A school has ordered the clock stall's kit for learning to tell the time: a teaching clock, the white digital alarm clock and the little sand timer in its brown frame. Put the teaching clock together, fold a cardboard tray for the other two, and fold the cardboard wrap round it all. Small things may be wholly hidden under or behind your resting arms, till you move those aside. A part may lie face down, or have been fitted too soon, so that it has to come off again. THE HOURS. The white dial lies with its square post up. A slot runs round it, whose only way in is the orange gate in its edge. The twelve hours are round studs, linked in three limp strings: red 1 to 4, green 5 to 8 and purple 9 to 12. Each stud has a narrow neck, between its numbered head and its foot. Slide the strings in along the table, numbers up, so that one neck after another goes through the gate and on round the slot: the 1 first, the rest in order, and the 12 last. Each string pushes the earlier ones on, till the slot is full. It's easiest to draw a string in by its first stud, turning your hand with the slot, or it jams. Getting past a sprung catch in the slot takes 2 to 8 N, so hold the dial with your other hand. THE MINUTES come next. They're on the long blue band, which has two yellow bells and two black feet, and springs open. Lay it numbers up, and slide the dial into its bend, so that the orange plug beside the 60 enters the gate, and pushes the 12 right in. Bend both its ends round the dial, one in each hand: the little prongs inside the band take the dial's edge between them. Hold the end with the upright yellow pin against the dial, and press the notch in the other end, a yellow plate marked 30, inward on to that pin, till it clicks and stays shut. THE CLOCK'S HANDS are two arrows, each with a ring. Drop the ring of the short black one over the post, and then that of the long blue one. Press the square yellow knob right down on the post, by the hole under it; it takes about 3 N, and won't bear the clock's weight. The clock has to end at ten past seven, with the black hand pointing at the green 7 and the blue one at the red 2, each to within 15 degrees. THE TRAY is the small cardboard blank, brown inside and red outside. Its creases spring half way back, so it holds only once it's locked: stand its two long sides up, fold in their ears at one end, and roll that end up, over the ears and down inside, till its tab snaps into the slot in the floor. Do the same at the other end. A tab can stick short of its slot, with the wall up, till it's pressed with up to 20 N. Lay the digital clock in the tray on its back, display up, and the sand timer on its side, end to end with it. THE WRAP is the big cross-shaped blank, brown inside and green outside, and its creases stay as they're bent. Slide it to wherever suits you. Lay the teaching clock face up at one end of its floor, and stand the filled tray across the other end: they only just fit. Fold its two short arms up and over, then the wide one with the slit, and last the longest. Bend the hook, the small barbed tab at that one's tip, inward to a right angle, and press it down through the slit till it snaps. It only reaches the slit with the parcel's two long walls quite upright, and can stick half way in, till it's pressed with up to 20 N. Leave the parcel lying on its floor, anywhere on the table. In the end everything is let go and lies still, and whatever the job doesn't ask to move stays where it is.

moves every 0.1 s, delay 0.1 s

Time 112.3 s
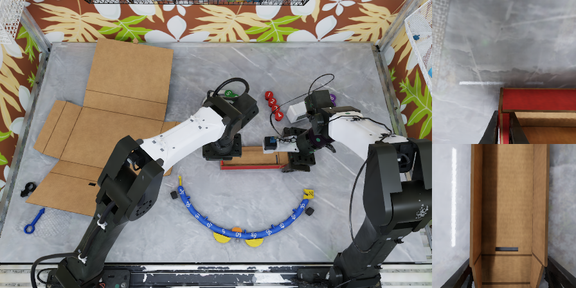C566 R547713333465594500495498600077 L503712331500600500600500501008

R505487499500503497500
R500488499
R499488499500503502500 L498501501
R499488499500503502500 L498501501
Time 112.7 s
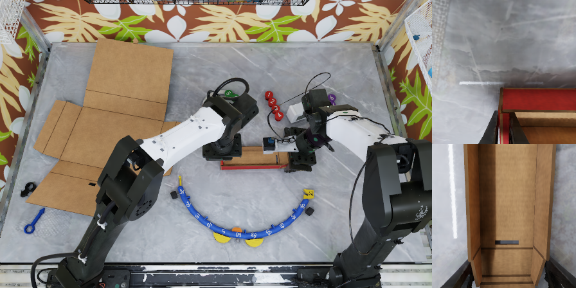C566 R547714333468595500496499600077 L503712331500600500600500501008

R499488499500502503484
R499488499500502503484
R498487500501502503491
R497487501501502504500
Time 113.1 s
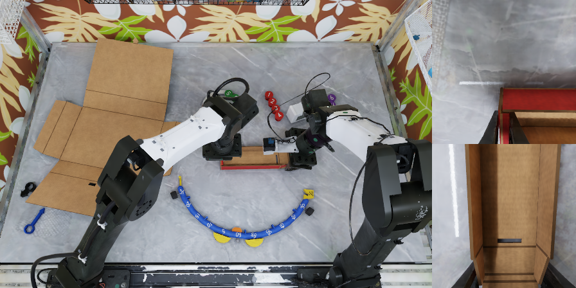C566 R548714332469595499497500600062 L503712331500600500600500501008

R497487502501501504500
R496488501501501504500
R495491500501501504461
R494493500500501503461
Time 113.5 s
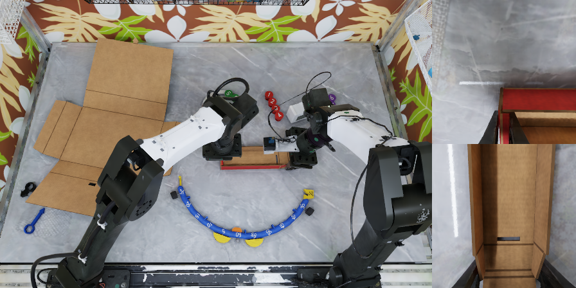C566 R548711332468595500497499600059 L502712331500600501600500501008

R493496501500500503464
R492497501500500502464
R491498501500501502464
R490498501
R488498501
R486498502
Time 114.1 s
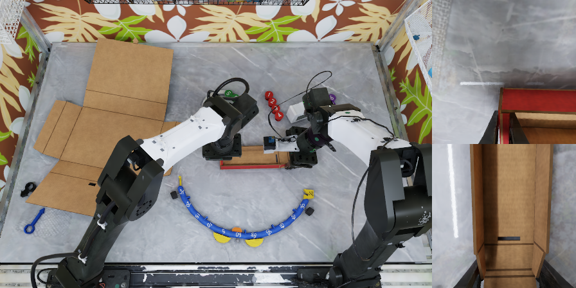C566 R547711332469595500497499600059 L502712331499600501600501501008

R487498501500501503490
R488497502500501504490 L501501499
R493497502500501504490 L501501498
R497497502500500504490 L502501498
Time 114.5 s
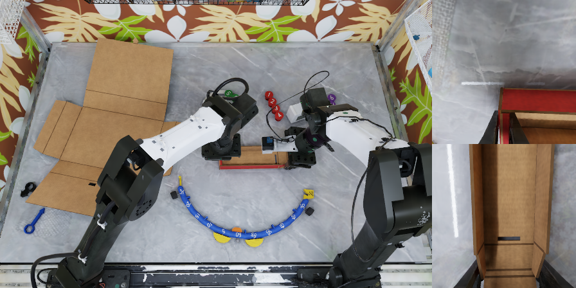C566 R547711332469595500497499600059 L502712331499600501600501500008

R499497502500500504490 L502501498
R501496502500500504490 L501501498
R500494501500500504490
R500493501500500503490
R500486501500500502514
R501480501
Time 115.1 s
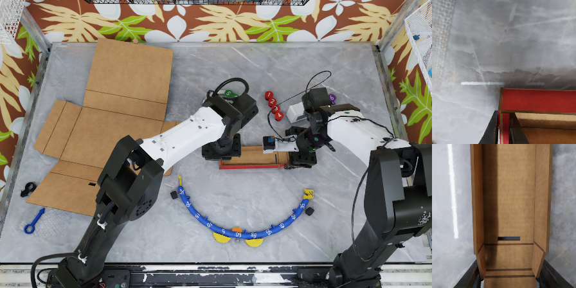C566 R547710333468595500497499600065 L502712331499600501600501501008

R500480500
R501483499500500502488
R502489497498499501488
R503491497498499501493
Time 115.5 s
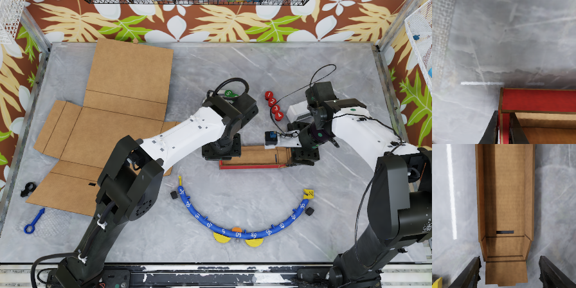C566 R547704333466594501498498600060 L502712331499600501600501501008

R503490499
R502490498
R501492499
R503494500497506502500
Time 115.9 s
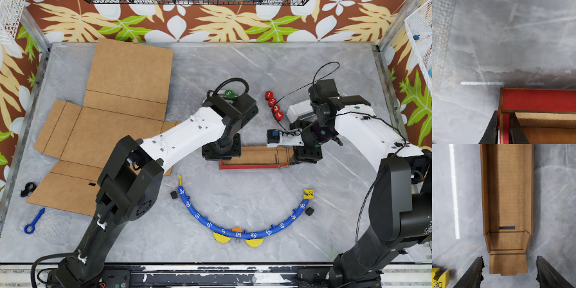C566 R548702333466594501498499600060 L502712331499600501600501501008

R506496500494513503500
R506498500495513503500
R503499500496509502500
R500500500498504501500
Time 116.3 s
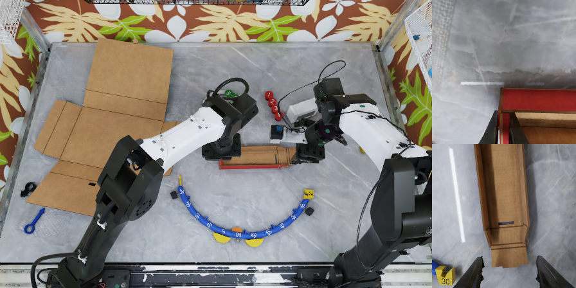C566 R550701333465594501508503600060 L502712331499600501600501501008

hold
hold
hold
hold
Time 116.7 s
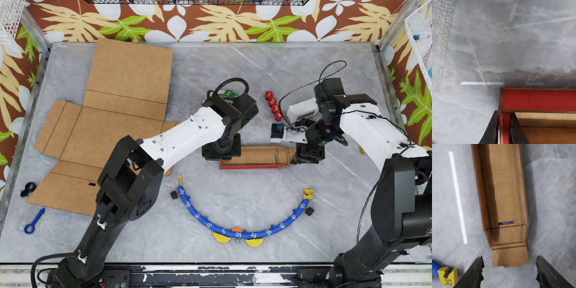C566 R549701333464593500510503599060 L502712331499600501600501501008

hold
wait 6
R503500500497507501500
R506499500494514503500
R508498500491520504500
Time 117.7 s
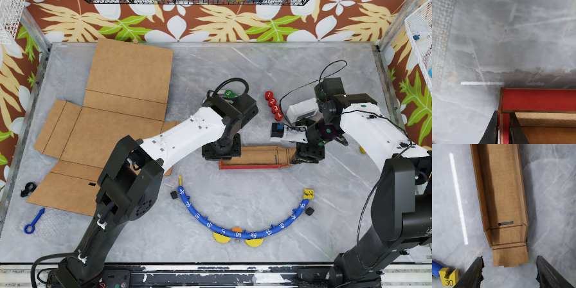C566 R550700333463593501514505599060 L502712331499600501600501501008

R508498499490523504500
R507499499489524505494
R507500498488524505494
R507501498488524505488
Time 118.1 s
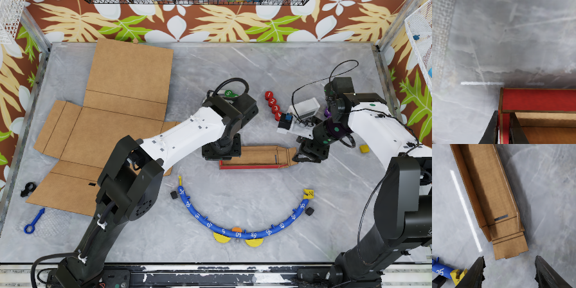C566 R553699333459591501536515592055 L502712331499600501600501501008

R507502498487524505490
R506503498487524505485
R507504498486524505490
R507505499486524505486
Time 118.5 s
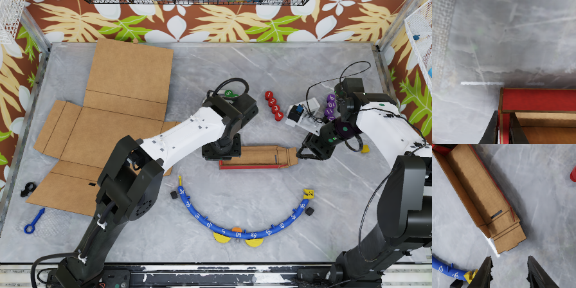C566 R556699333456590502556526579036 L502712331499600501600501501008

R507507499485524505490
R506508499485523505485
R506508498485523505490
R506509498485523505487
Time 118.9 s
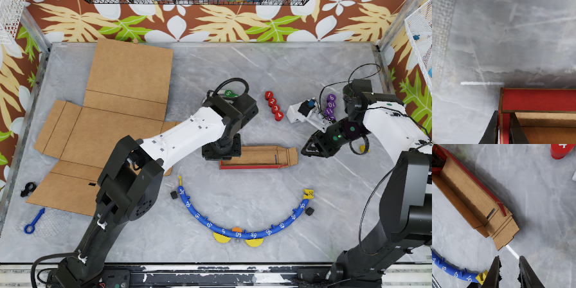C566 R559699333452588502571537560017 L502712331499600501600501501008

R506509499485523506491
R504511498484523506492
R503513498484523506500
R501513498484523505500
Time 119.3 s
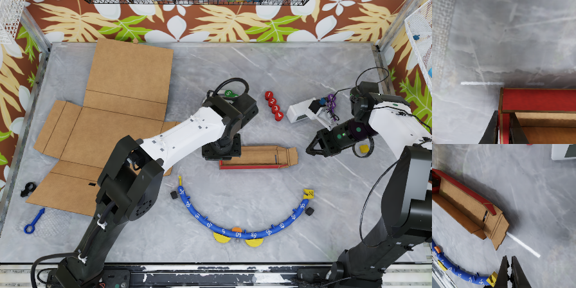C566 R562701334448586502580548536001 L502712331499600501600501501008

R500515498483523505500
R499517498486518504500
R498519497489513504500
R498519497492509503500
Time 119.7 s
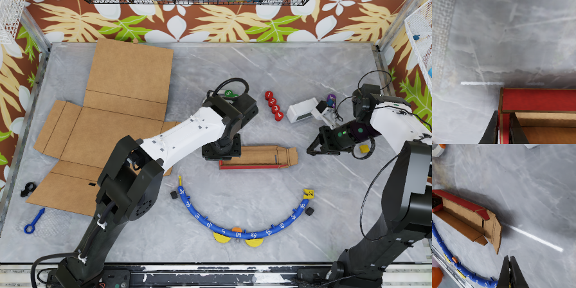C566 R562703334445584502583554514001 L502712331499600501600501501008

R497519496493507502500
R498519497494507502500
R498518497495506501500
R498515497496504501500
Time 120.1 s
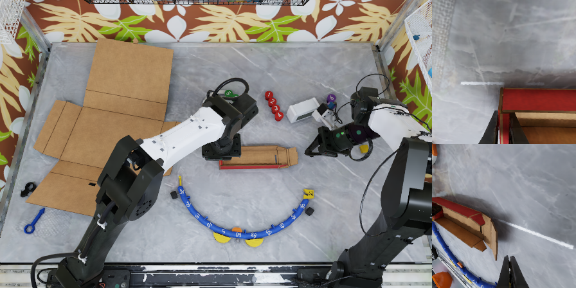C566 R562705334444583502583556506001 L502712331499600501600501501008

R499513497497502501500
R499511496
R499511495
R499511495
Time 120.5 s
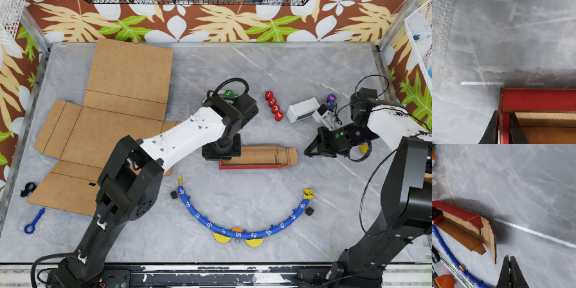C566 R561706334444583503583556504001 L502712331499600501600501501008

R499511495
R499509496
R500506498
hold
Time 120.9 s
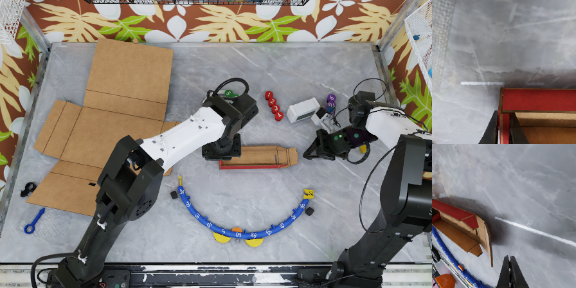C566 R561709333443582501582557503001 L502712331499600501600501501008

hold
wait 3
R500493499
R500486499 L500501499499500501493
R499484499504493498500
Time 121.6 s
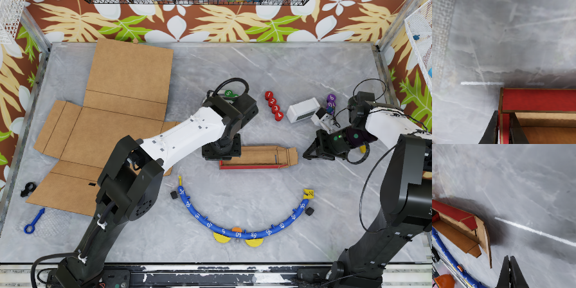C566 R561709333443582500582557503001 L502712331499600501600501501008

R498482501509487497500 L500501499499500503493
R497481504514481496500 L501501500499500503493
R498480505517478495500 L500502500500500504493
R497480505518476493506 L499502500500500503493
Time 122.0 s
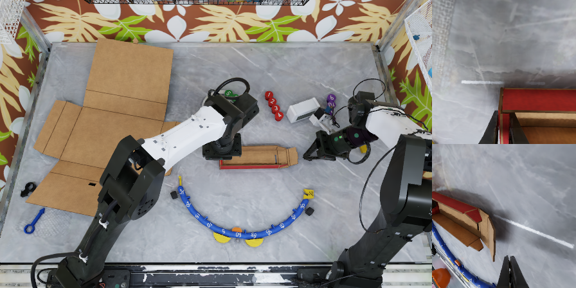C566 R561707332443582499581556515001 L502712331497600500600503501008

R496481504519475493506 L499502500
R496482504519475493512 L499502501
R496483504518475493510
R496485504518475493515
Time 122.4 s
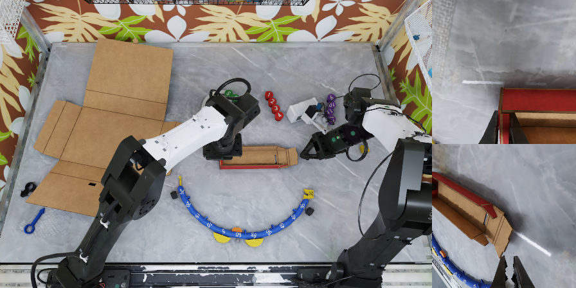C566 R558705332447585498577549540014 L502712331497600500600503501008

R495485504518475493510
R495486505518474493515
R495486505518474493510
R495487506518474493515
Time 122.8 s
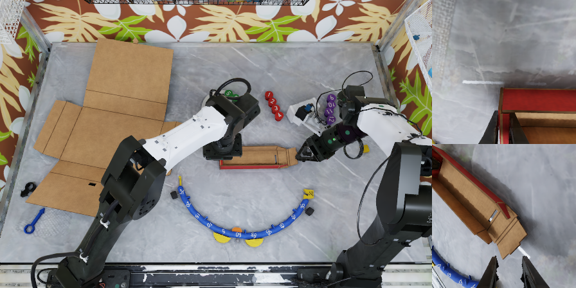C566 R556705332450587497566541563033 L502712331497600500600503501008

R495487507519474493510
R495487507519474493515
R495487508519474493511
R495488507518474493515
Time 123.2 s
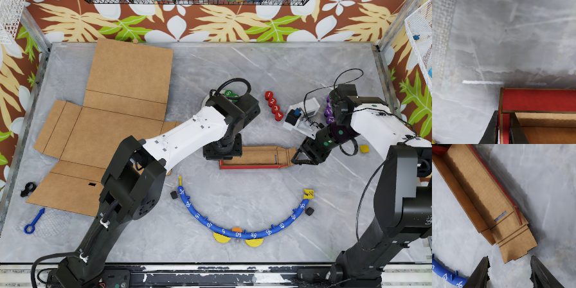C566 R553704331454589496550529581052 L502712331496600500600503501008

R495489507517474493510
R495489507517474493515
R495489507517474493511
R495490508517474494511
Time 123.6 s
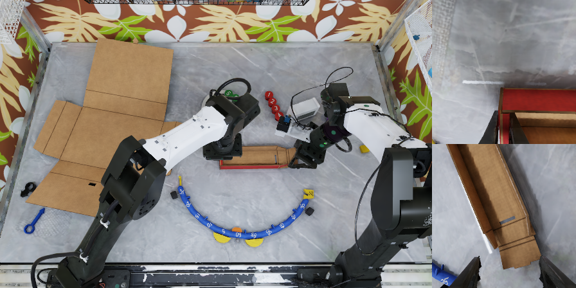C566 R551705331459591495530519594072 L502712331496600500600504501008

R495490507517473494506
R494494507516474494500
R492497507515475494500
R493502506512482495500
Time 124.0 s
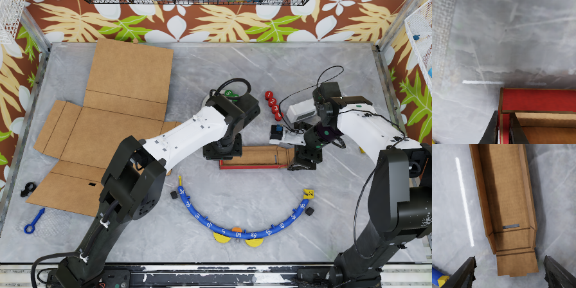C566 R548705332463593496507507600077 L502712331496600500600504501008

R496507504508489496500
R500508503506494497500
R500508503504497497500
R500508504503498497500
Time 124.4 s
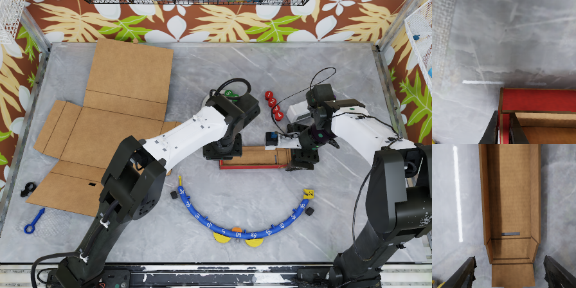C566 R547708332464593499499501600077 L502712331496600500600504501008

R500506503503498497500
R500505502502498498500
R500504501501498498500
R500502501501498498500
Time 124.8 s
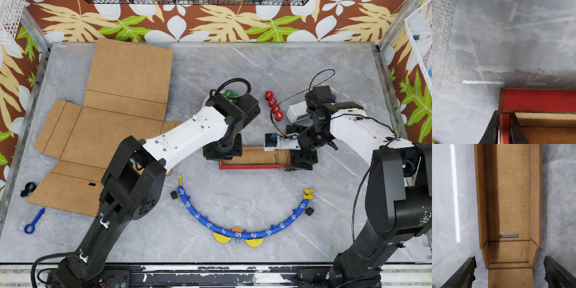C566 R547710333464593500499500600077 L502712331496600500600504501008

R500502500501498498500
R500500500501499498484
R500500500501499498484
R500500500501499498491
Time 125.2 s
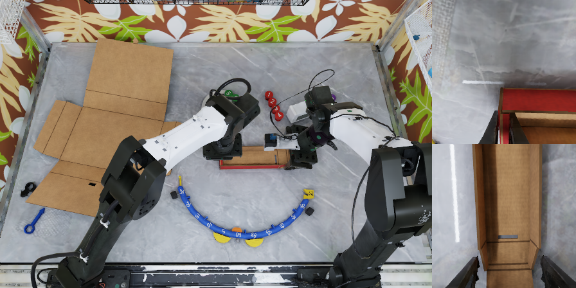C566 R547710333464593500498500600062 L502712331496600500600504501008

hold
hold
hold
R500499500500500499461
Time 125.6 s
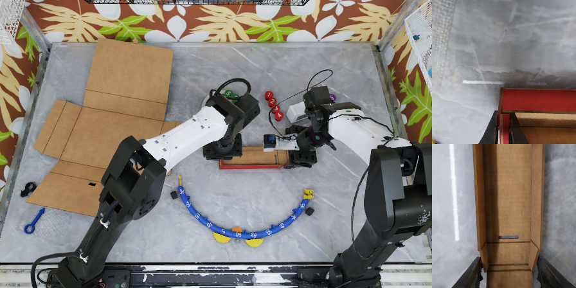C566 R547710333466594500498499600062 L502712331496600500600504501008

R499498500500500500461
R497498500500500500479
R495498500
R493498500
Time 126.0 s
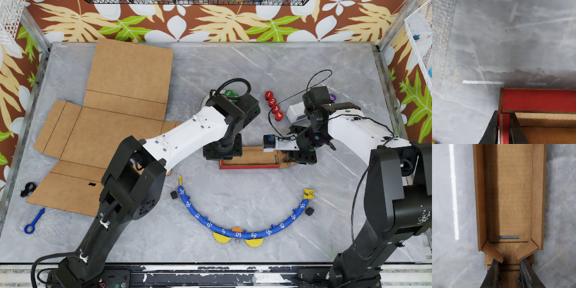C566 R546710333466594500497499600023 L502712331496600500600504502008

R491498500
R493498501
R495498502
R497498503
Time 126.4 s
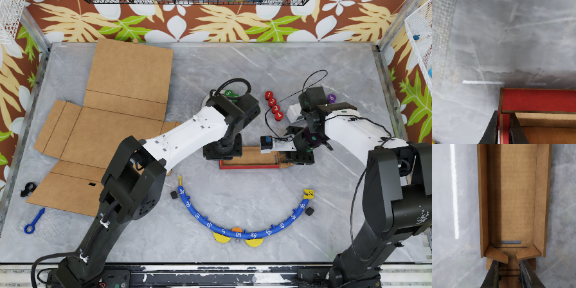C566 R545711332467594499496500600023 L502712331496600500600504502008

R497498503
R497498503
R497498502
R497498503
R497498502
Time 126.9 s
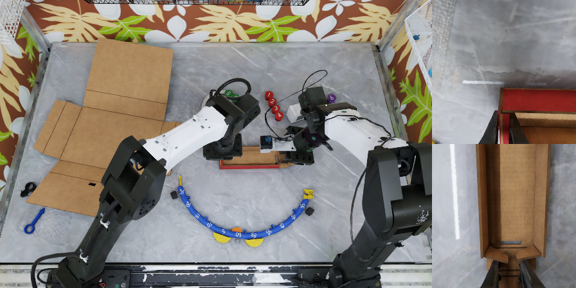C566 R545711332467594499497500600023 L502712331496600500600504502008

R498498502
R498498502
R498498502
R498498502
R498498502
R498498502
R499498502
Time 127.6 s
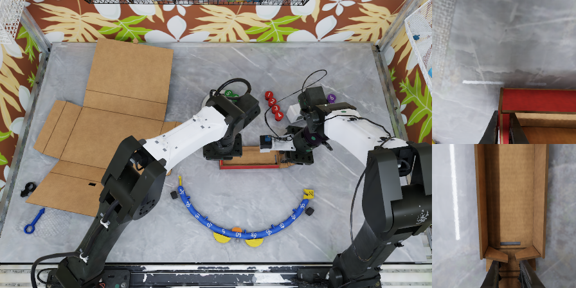C566 R544710332467594499498500600023 L502712331496600500600504502008

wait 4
R498500500
R496500499
R496500500
R497500499
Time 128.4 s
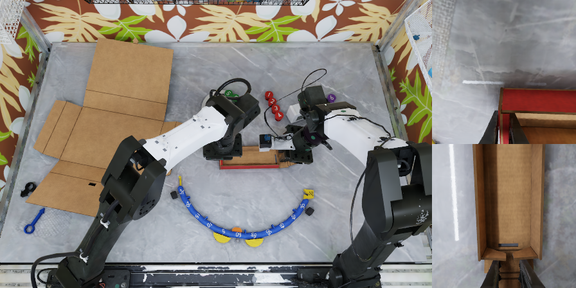C566 R544710333466594500497499600023 L502712331496600500600504502008

R503500500
R508500500
R511500500500500500507
R513499499500499500507
R512498498500499499524
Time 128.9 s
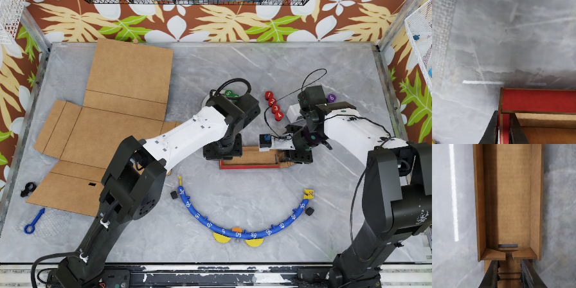C566 R544710333465594500497499600029 L502712331496600500600504502008

R510496497499499499521
R507489496499499499521
R507483496499500499511
R509476496499500498505
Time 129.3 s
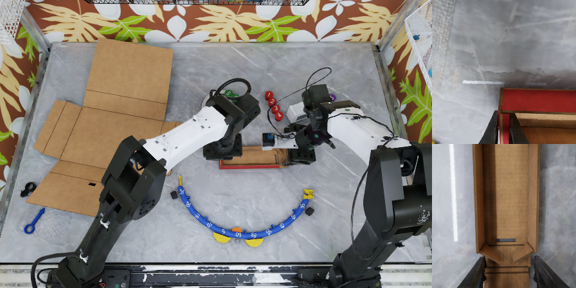C566 R545708334464593500497499600059 L502712331496600500600504502008

R510472495
R513477494496507499500
R515485492493514501500
R516493491490520502500
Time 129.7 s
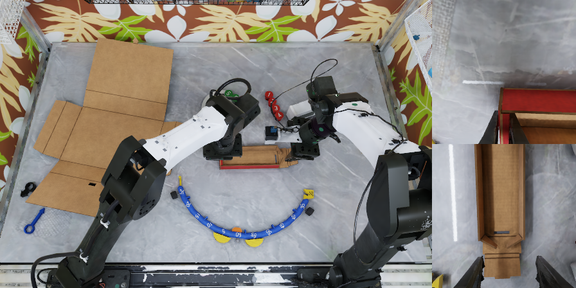C566 R547702335463593501501499600059 L502712331496600500600504502008

R515495492488524502500
R513495493488525503500
R513495493488525503500
R513495494487526503495
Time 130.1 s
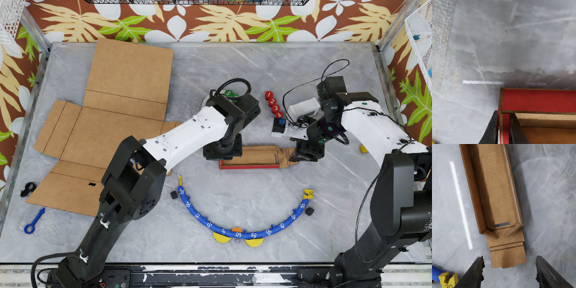C566 R550701334460592501523509597059 L502712331496600500600504502008

R513495494487526503495
R513496494487526503488
R513497494487525503490
R512498495486525503485
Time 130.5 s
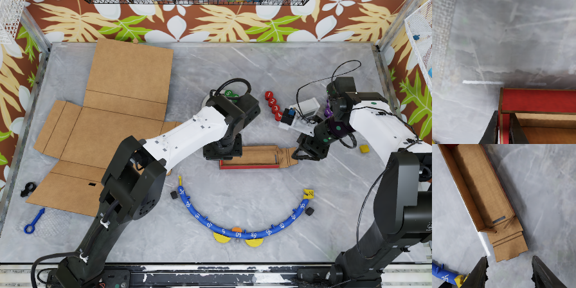C566 R554700334456590501545521587046 L502712331496600500600504502008

R512499494485525503490
R512501495485525504486
R512503494484525504490
R512505494483525504485
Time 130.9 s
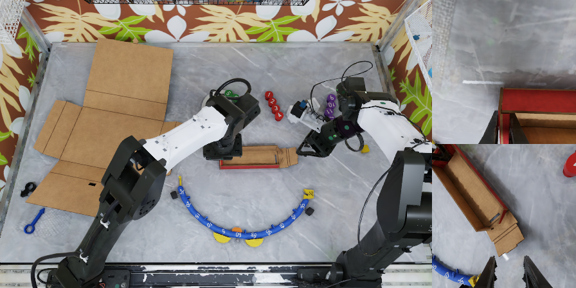C566 R557699335453588503563532571027 L502712331496600500600504502008

R511507494483524504490
R511508494482524504486
R510509494482524504491
R509510494482524504493
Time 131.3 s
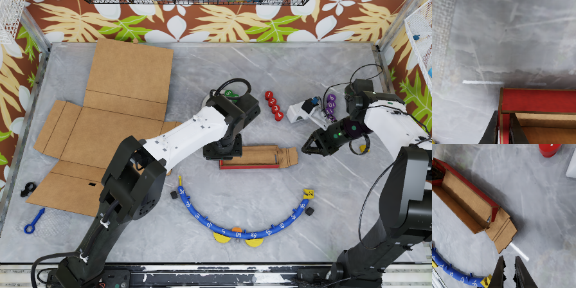C566 R560700335448586502576545547007 L502712331496600500600504502008

R508511494482524504500
R507512494482524504500
R505514494481524504500
R503516493484519503500
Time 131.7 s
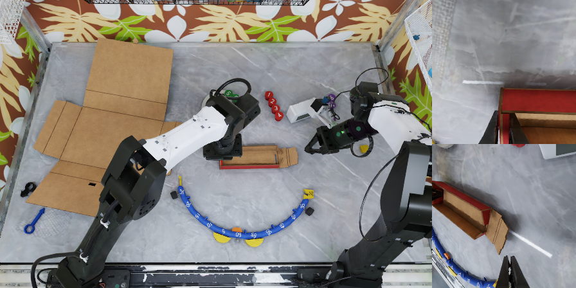C566 R561702335445583502582553523002 L502712331496600500600504502008

R502517493487514502500
R502517492490510501500
R502518492491509500500
R502518492491508500500
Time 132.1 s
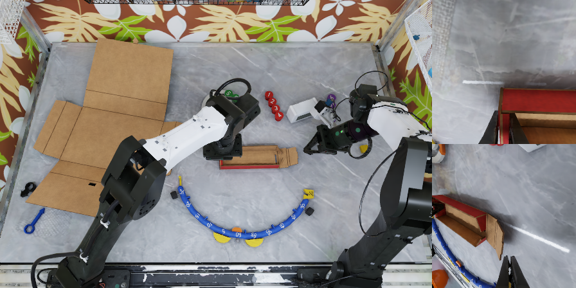C566 R560705335443582502582556511002 L502712331496600500600504502008

R503517493492507500500
R503515493494504500500
R503512492495503500500
R503510491495502499500
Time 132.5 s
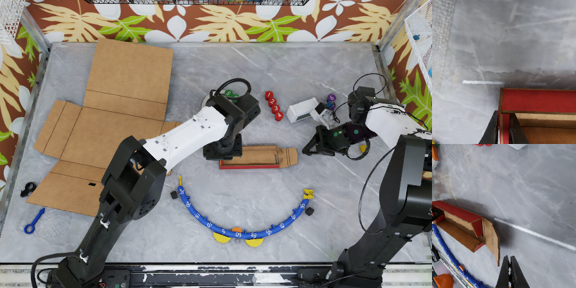C566 R560706336443582503582557506002 L502712331496600500600504502008

R504510491495501499500
R504510491495501499500
R504510491496501499500
R503509491496501499500
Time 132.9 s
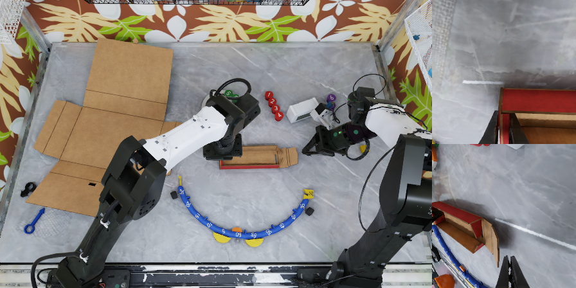C566 R560707335443582502582557505002 L502712331496600500600504502008

R503506494
R503503498
R503501499
R502501499
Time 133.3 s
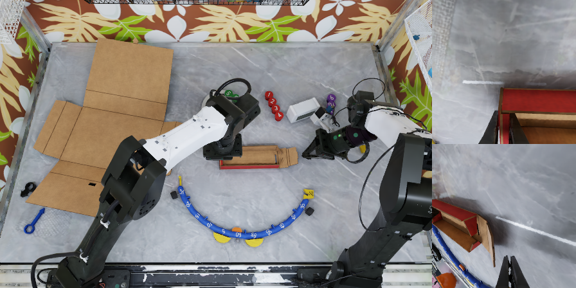C566 R561708334443582500582557503002 L502712331496600500600504502008

hold
hold
hold
hold
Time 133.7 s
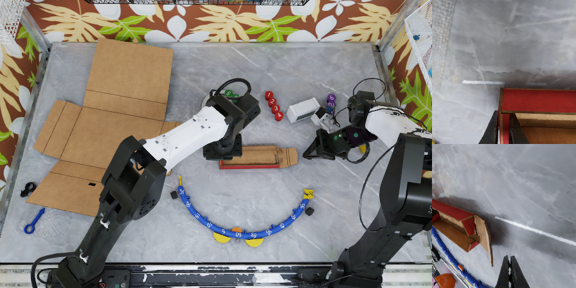C566 R561709333443582500582557503002 L502712331496600500600504502008

hold
R498504499
R496509499
R492508500
R489506502
